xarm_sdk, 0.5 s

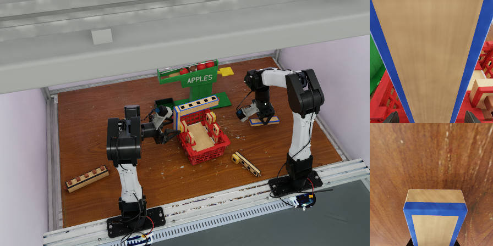R 304 -306 49, -7 -21 -98, 100 -7 -5, 31. L 298 92 125, 14 -96 -24, -99 -14 -3, 60. Camera -598 311 1164, 65 -19 -74, -27 -96 1
right.set_servo_cartesian([304.4, -306.3, 48.6, -176.9, 12.2, 86.8])
right.set_gripper_position(291)
left.set_servo_cartesian([298.4, 91.9, 125.4, -173.1, -75.9, -88.9])
left.set_gripper_position(560)

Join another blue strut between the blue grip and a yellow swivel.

right.set_servo_cartesian([311.6, -278.0, 80.1, -174.8, -10.8, 91.4])
right.set_gripper_position(0)
left.set_servo_cartesian([322.3, 142.2, 131.8, -176.4, -72.4, -82.6])
left.set_gripper_position(675)
